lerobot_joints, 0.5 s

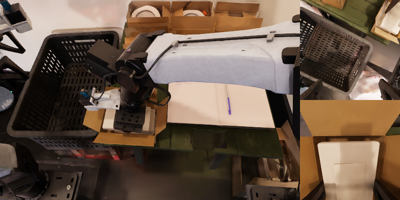R joints 66 117 92 -52 -2 -25, 177 95 62, 6 21 -97, 100 0 6, 72. L joints 27 81 76 -85 28 89, 240 347 190, 22 -41 -88, -88 -47 0, 94. Camera -78 -1 552, 53 8 -84, 8 -100 -4
{"right_j1.pos": 65.7, "right_j2.pos": 117.0, "right_j3.pos": 91.6, "right_j4.pos": -51.7, "right_j5.pos": -1.6, "right_j6.pos": -24.5, "right_grip.pos": 76, "left_j1.pos": 27.4, "left_j2.pos": 81.3, "left_j3.pos": 76.0, "left_j4.pos": -84.5, "left_j5.pos": 27.8, "left_j6.pos": 89.3, "left_grip.pos": 99}

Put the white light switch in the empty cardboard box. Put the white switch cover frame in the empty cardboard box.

{"right_j1.pos": 65.8, "right_j2.pos": 116.8, "right_j3.pos": 92.2, "right_j4.pos": -52.5, "right_j5.pos": -1.2, "right_j6.pos": -24.3, "right_grip.pos": 92, "left_j1.pos": 27.4, "left_j2.pos": 81.3, "left_j3.pos": 76.0, "left_j4.pos": -84.5, "left_j5.pos": 27.8, "left_j6.pos": 89.3, "left_grip.pos": 100}
